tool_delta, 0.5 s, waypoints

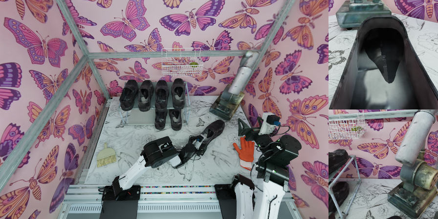R 386 517 364, -11 4 99, 99 3 11, 92. L 240 827 416, 73 17 66, 67 0 -74, 75. Camera 868, -1 77 64, 100 1 0

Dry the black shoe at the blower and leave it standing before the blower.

R500500500500500500501 L620496489507486501459
